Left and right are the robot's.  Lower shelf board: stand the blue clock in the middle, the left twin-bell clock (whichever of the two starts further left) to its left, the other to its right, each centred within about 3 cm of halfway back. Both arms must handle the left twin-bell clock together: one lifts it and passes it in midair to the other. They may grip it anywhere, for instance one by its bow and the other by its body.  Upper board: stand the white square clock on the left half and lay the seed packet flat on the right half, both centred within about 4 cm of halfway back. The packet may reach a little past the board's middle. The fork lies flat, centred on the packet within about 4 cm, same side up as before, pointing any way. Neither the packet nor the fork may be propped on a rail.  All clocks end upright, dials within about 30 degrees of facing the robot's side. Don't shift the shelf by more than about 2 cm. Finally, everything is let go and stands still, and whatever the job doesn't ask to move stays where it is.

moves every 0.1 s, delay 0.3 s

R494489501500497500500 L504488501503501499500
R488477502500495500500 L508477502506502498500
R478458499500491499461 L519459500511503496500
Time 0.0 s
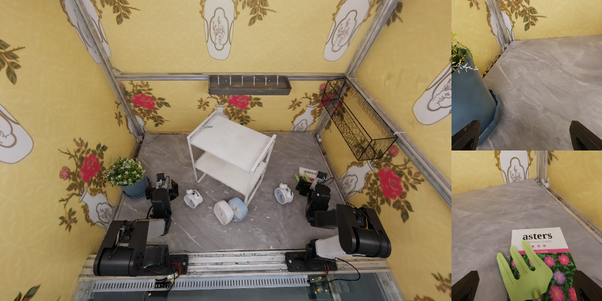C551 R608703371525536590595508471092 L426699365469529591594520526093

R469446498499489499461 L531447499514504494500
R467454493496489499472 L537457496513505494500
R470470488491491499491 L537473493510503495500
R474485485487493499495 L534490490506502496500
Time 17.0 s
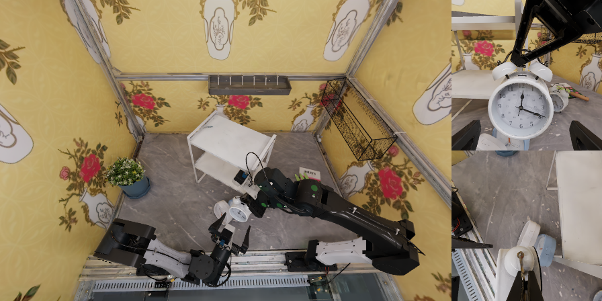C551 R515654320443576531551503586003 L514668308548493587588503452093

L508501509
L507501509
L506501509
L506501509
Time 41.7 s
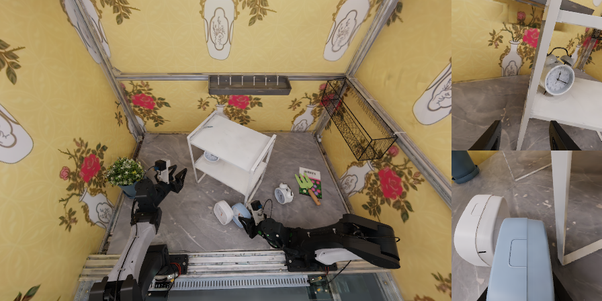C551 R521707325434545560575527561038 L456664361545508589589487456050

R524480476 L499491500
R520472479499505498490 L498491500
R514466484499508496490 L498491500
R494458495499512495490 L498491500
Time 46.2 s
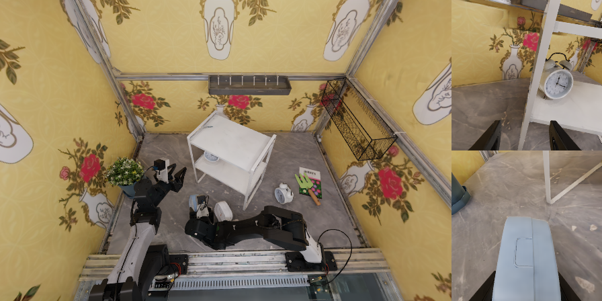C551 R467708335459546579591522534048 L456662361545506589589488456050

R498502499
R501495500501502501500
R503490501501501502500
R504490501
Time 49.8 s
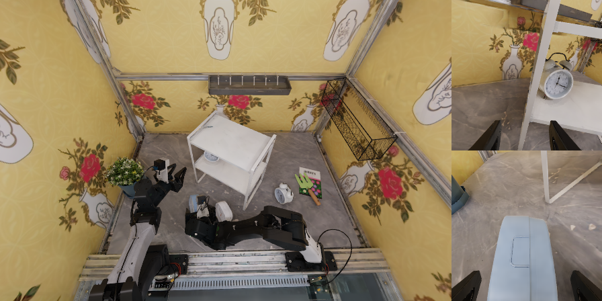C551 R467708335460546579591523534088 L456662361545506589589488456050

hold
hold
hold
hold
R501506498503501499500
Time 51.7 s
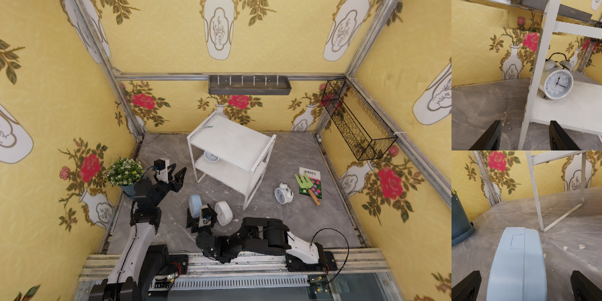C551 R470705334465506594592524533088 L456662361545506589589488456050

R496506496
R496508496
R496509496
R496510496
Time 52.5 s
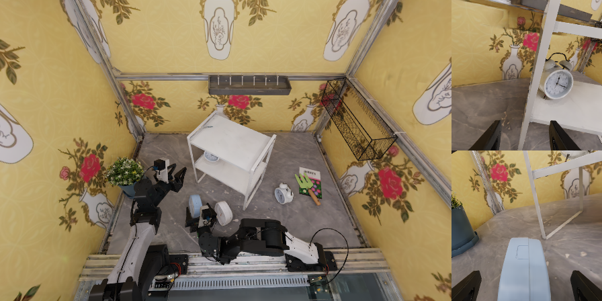C551 R469703333466501594591526533088 L456662361545506589589488456050

R500503500
R500503500
R500503500
R500503501
R500503500
R500503500
R500503500
R500503500
R499508499
R499513498500501499500
R499512498500501499460
R499506498500501500460
R500500499500501501460
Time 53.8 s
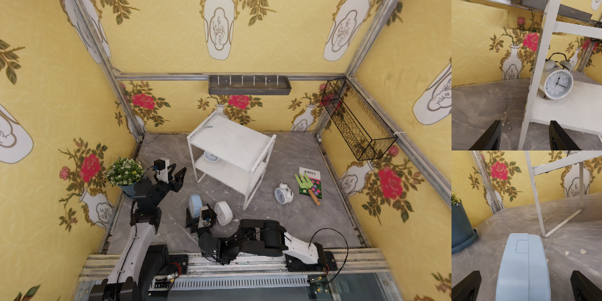C551 R469704333466501594591525533088 L456662361545506589589488456050

R499497500500500501460
R500498500500500501461
R500499500500500501462
R500499500500500501462
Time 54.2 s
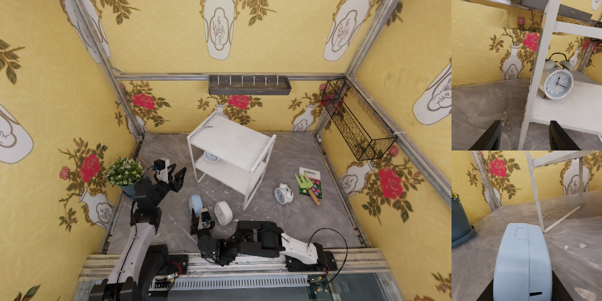C551 R469707332467502594592524532039 L456662361545506589589488456050

R501482501
R501464502500499503490
R504449502500498503490
R507435502499497505490
R515426501499494506490
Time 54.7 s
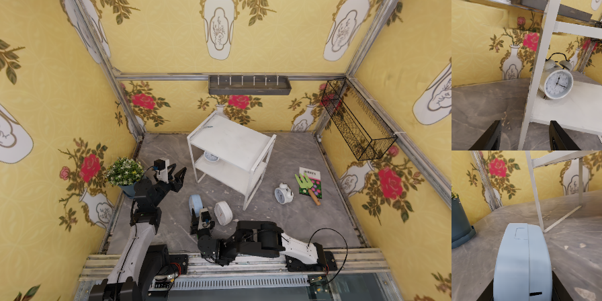C551 R469707332467502594592524532039 L456662361545506589589488456050

R523427500499492504490
R530430500499490503490
R532432500499489503490
R533434499499488503490
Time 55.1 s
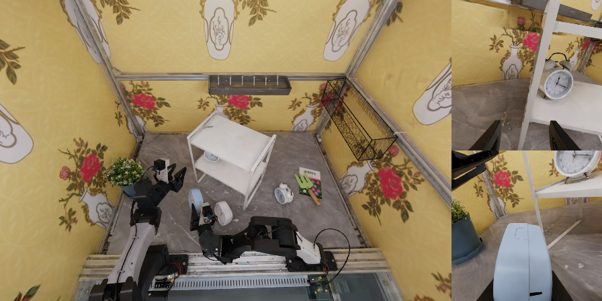C551 R472689332464501593590526534039 L456662361545506589589488456050

R533436497500488502490
R533439496500487501490
R534442496500487500490
R535443496500486500490
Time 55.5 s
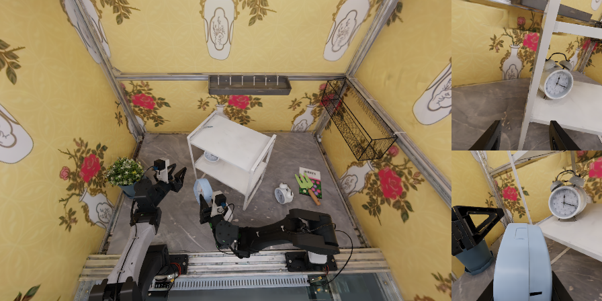C551 R483667332456499590586530542039 L456662361545506589589488456050

R536443495501486500490
R537445494501486500490
R537446494501485499490
R538445494501485500490
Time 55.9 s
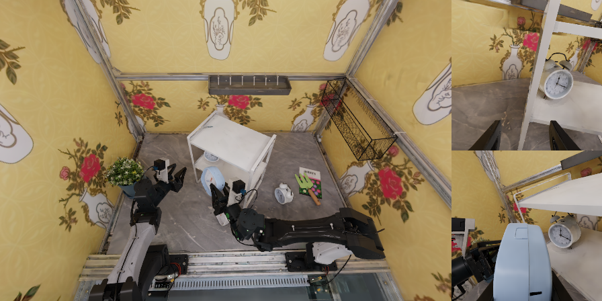C551 R495644331448495585579534551039 L456662361545506589589488456050

R540441493502484501490
R545444493502484501490
R548449493502483501490
R545464494501484499490
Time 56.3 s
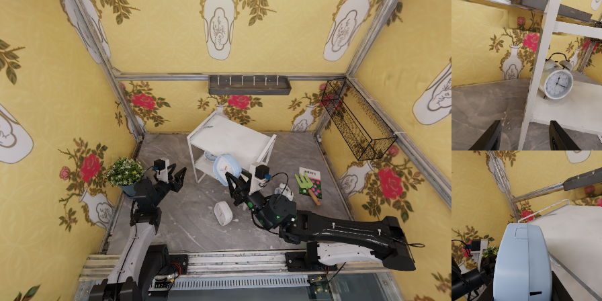C551 R509626332440492579573534559039 L456662361545506589589488456050

R539478492501484498490
R534488491500483497490
R519495489499485498490
R520501488498485499490
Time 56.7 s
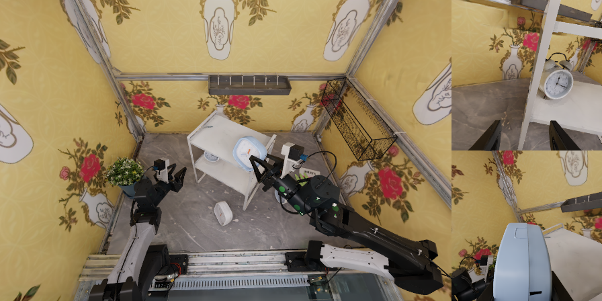C551 R527609334434487574567533566039 L456662361545506589589488456050

R522506487499485499490
R534510493499487499490
R524509489499487500490
R516516486499485499490
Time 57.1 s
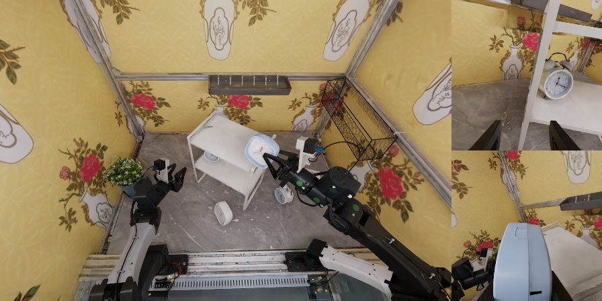C551 R537609337428491569564531570039 L456662361545506589589488456050

R514521485500484499490
R523527490501486498490
R514514487503487500490
R505512486505486499490
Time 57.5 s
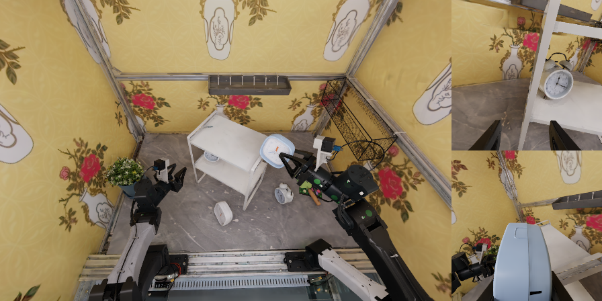C551 R549612339426492567562531572039 L456662361545506589589488456050

R501515487506485499490
R508526496505489498490
R508522498504491498490
R504522499504491497490
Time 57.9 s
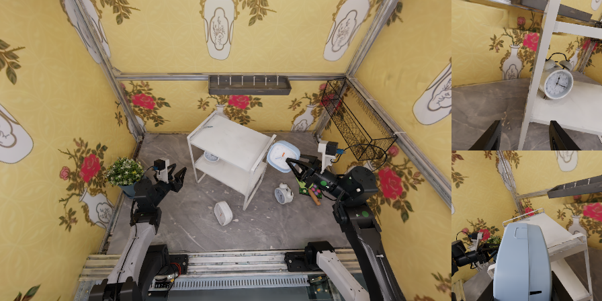C551 R556621341423496563559532574039 L456662361545506589589488456050

R503524501505491497490
R505531504506492497490
R504525503505494497490
R503523503506494497490
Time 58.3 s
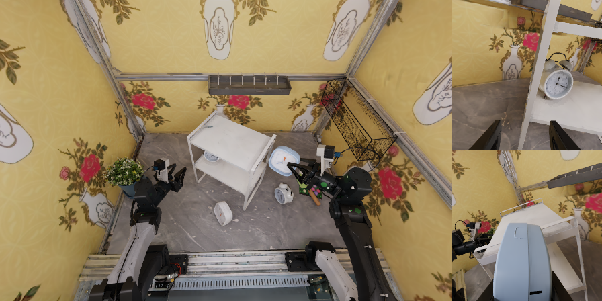C551 R560631344419498559556532577039 L456662361545506589589488456050

R502520503508494496490
R503523503508495496490
R503520503507495497490
R502512500507496497490
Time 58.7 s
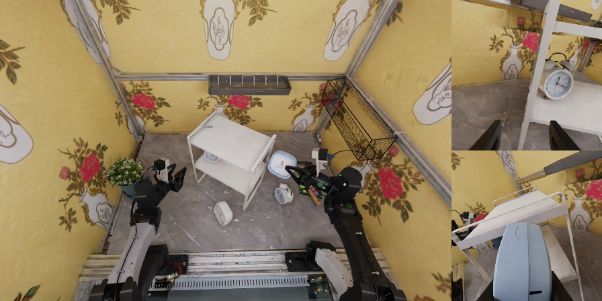C551 R562643349417501556553534578039 L456662361545506589589488456050

R500507497507496497490
R500505497507497498490
R500508497505497498490
R501509498504498499490
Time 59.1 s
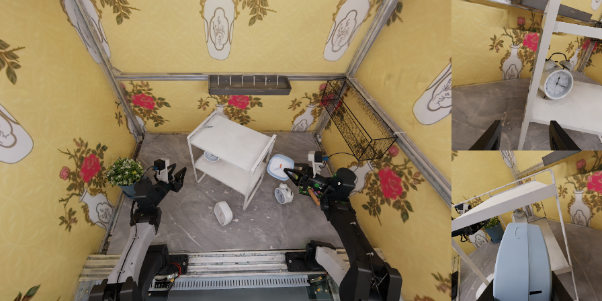C551 R563651352415502553551532580039 L456662361545506589589488456050

R501506498504498498490
R501506497504498498490
R501506497503498499490
R501505496503498499490
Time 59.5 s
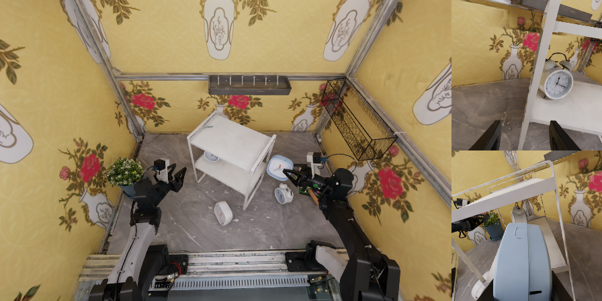C551 R563654353414502552550530581039 L456662361545506589589488456050

R500502496
R500498496502499500490
R500497495
R500497495
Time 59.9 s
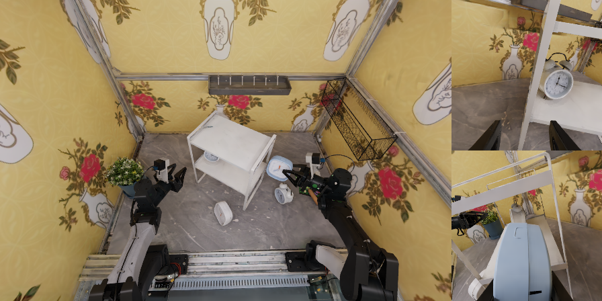C551 R564656354414502551549529582039 L456662361545506589589488456050

R500498495
R500498495
R500498495
R500498495
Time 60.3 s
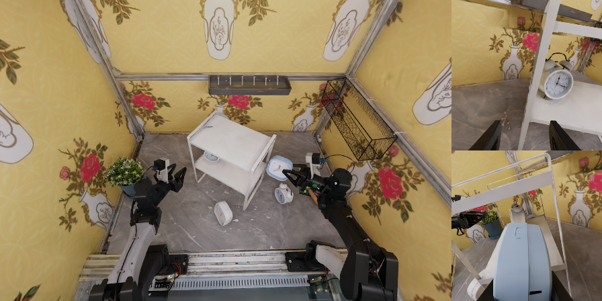C551 R564656354414502551549528582039 L456662361545506589589488456050

R500498495
R500498495
R500499495
R499499497
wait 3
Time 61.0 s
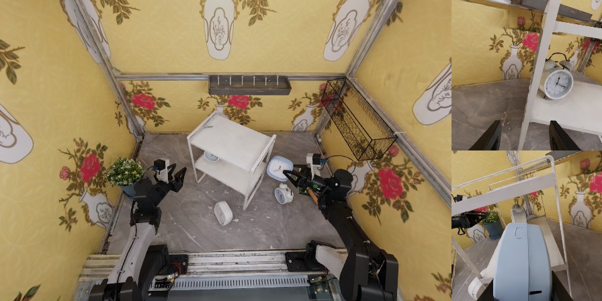C551 R564656353414501551549527583039 L456662361545506589589488456050

R492506502502499499490
R485511505504497497490
R475507511505494497490
R471501517506493498490
R468495520506492498490
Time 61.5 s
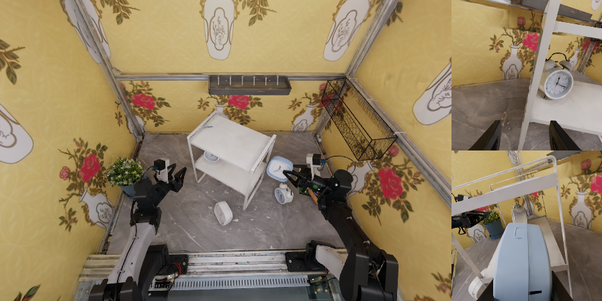C551 R563656353413501549548527584039 L456662361545506589589488456050

R467488522508492499490
R470488521508494499490
R473492519507495499490
R478497516506498499490
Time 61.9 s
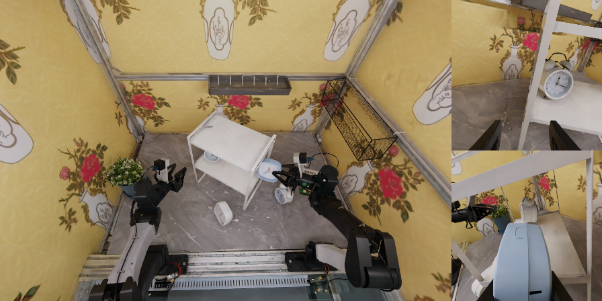C551 R553660356408502539538527588039 L456662361545506589589488456050

R481499514505500500490
R484503512505502500490
R486504511504502500490
R491508509503503500490
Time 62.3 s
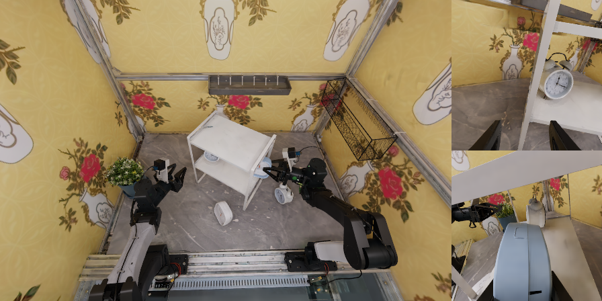C551 R544660360405502532531526592039 L456662361545506589589488456050

R494512507502503500490
R496514506502503499490
R497517504500502499490
R498509504
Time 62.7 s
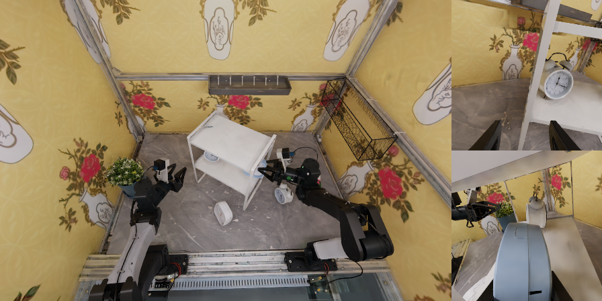C551 R540663361405501532531524592039 L456662361545506589589488456050

R499504503501501500490
R499504503500500500514
R499504503500500500510
R499504502500501499509
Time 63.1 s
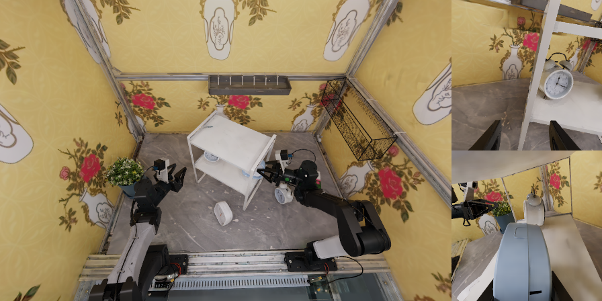C551 R539665362405501532532524592039 L456662361545506589589488456050

R499504502
R499505502
R499505502
R498505499
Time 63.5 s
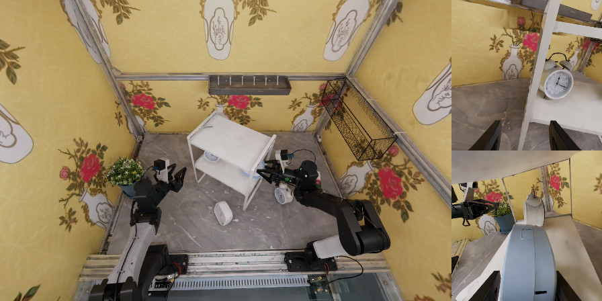C551 R539665362405501532532523592049 L456662361545506589589488456050

R497505496
R497506494
R497505493
R498503497
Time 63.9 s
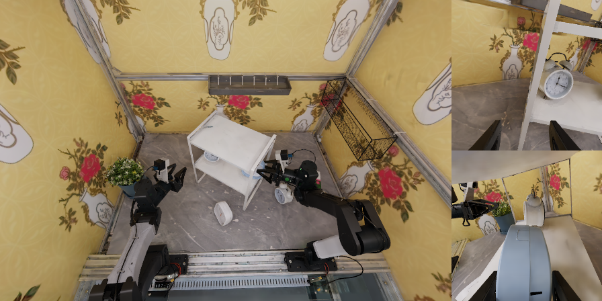C551 R539665362405501532532523592049 L456662361545506589589488456050

R498502500
R498502503
R499502505500500499500
R499502506
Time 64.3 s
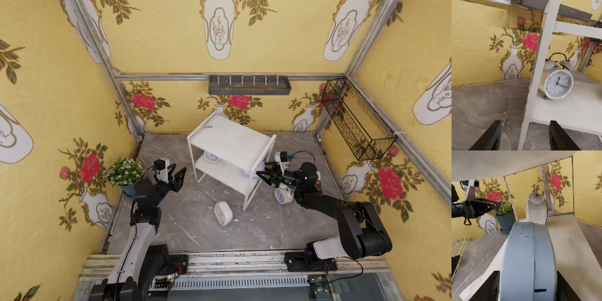C551 R539666360405501533532524592049 L456662361545506589589488456050

R499501506
R499501507
R500500508
R500500508501500499500
R500500508
R500501507
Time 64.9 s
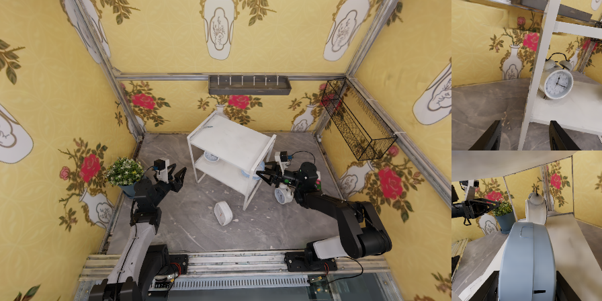C551 R539666360405501533532524592049 L456662361545506589589488456050

R500501508
R500501507501500499529
R500500506501500499529
R500499505501500499516
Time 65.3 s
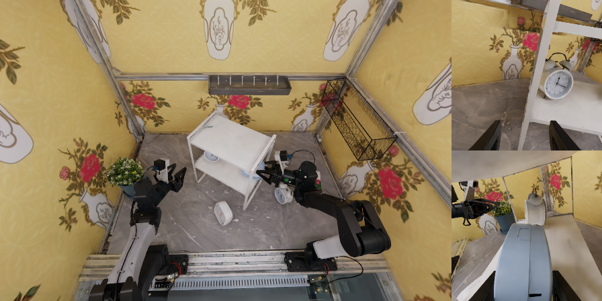C551 R539666361405501532532524592049 L456662361545506589589488456050

R500499505
R500499506
R500500505
R500500505
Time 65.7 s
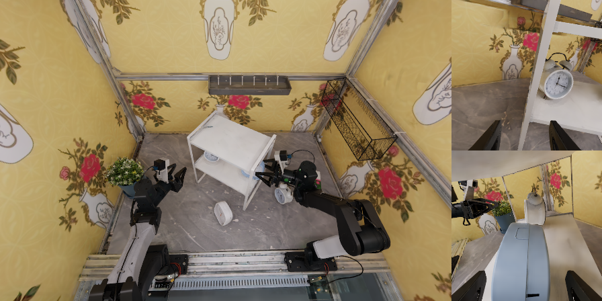C551 R539666362405501532532524592077 L456662361545506589589488456050

R500500505
R501501505
R501501505
R500501505
R500501505
R500501505
R500500505
R500500505
R500500505
R500500505
R500501505
R500502504
R500503503
R500503502
R500503502
R500503502
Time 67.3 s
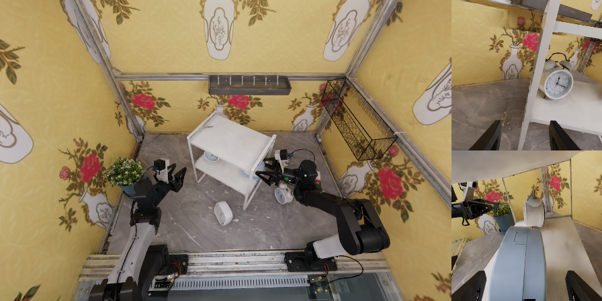C551 R539665362405501532532522592078 L456662361545506589589488456050

R500503502
R500503502
R500503502
R500502502
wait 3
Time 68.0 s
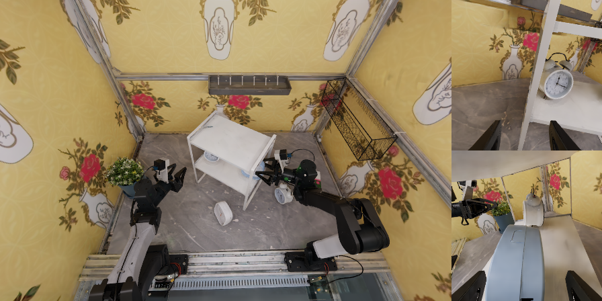C551 R539666363405501532532522592078 L456662361545506589589488456050

hold
R507498493
R514496485498500500500
R526492481
R534490477
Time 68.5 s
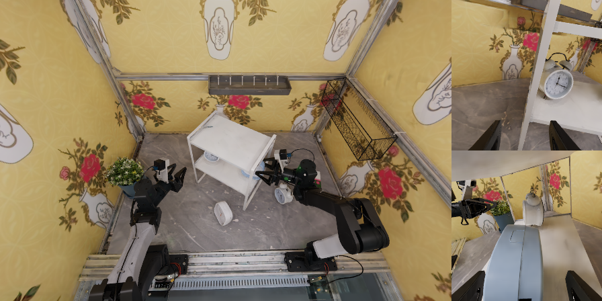C551 R539666363405502532532523592078 L456662361545506589589488456050

R530493482502498497460
R522497484505497495460
R508505487509497489460
R500509491513498485462
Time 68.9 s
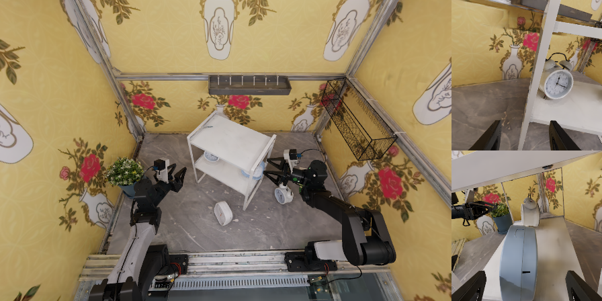C551 R548661361407501536535521591068 L456662361545506589589488456050

R496512494516499482471
R495517495516499480494
R494520495516499479500
R494520495516499478500
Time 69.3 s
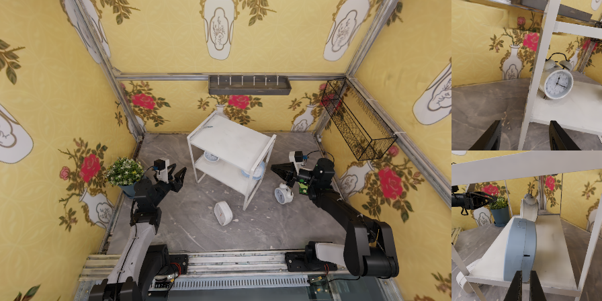C551 R552661358407507535535508593003 L456662361545506589589488456050

R495518495517499478500
R497517495517499477500
R498516496517499477500
R498515496517499477500
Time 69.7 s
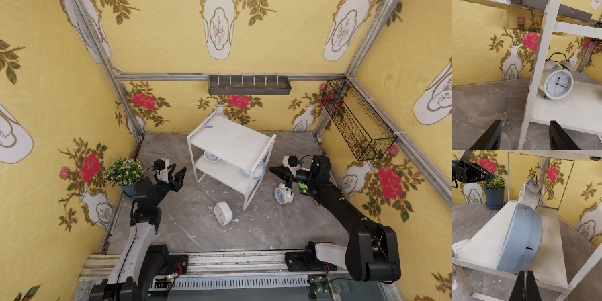C551 R550666358409519536534486593000 L456662361545506589589488456050

R499514496516499477500
R499513496516499477500
R500510497514499479500
R501508497512499482500
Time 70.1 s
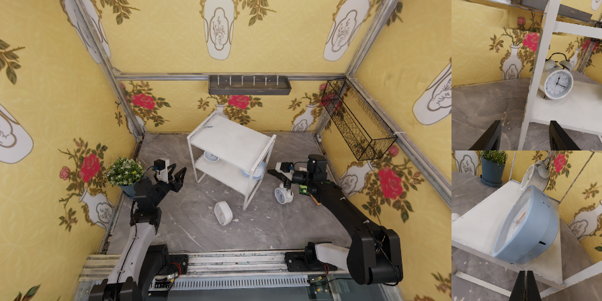C551 R549671357414532539527464589000 L456662361545506589589488456050

R502507497507499489500
R501507497503500494500
R500504497
R499502496
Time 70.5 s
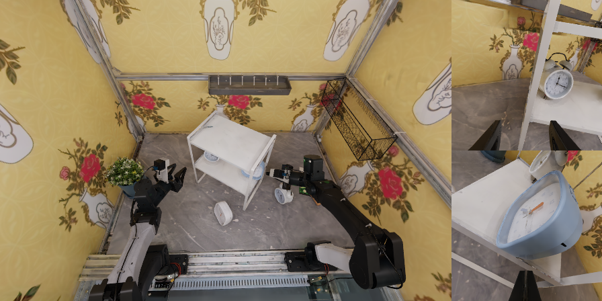C551 R548675356420542543518448584000 L456662361545506589589488456050

R498502495
R498501495
R498501495
R498501495
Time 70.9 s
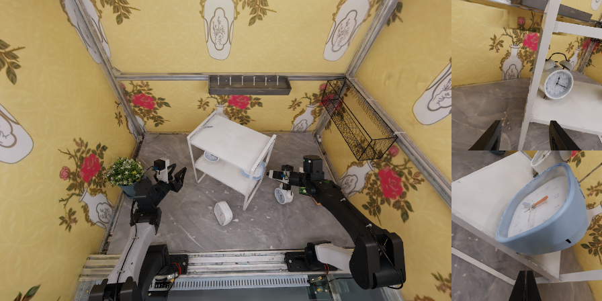C551 R549676357422544544516446582000 L456662361545506589589488456050

R498501495
R498501495
R498501495
R498501495
R498501495
R498501495
R498501495
R499502496
R500503497
R500504498
R500504499
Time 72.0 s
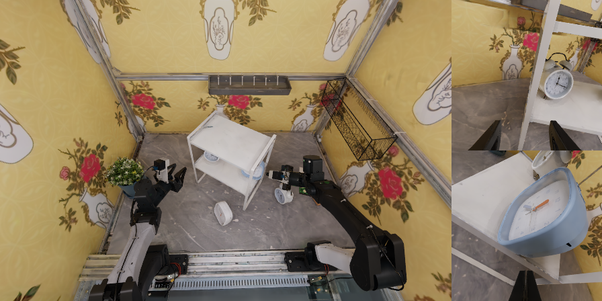C551 R548675356422544544515445582000 L456662361545506589589488456050

R500503499
R500503499
R500503499
R500503499
R500503499
R500503499
R500503499
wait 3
